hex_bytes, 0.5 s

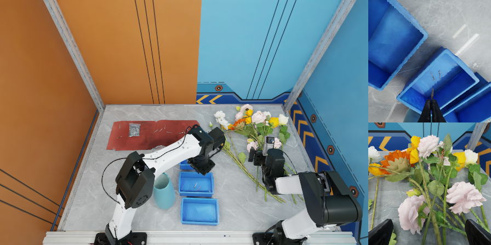R 370 817 499, 14 41 90, 99 -6 -13, 94. L 64 780 376, 5 100 4, 66 0 -75, 3. Camera 900, 0 77 63, 100 1 0

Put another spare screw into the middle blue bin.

80080080080080080000079782FA907F37C085EFFF
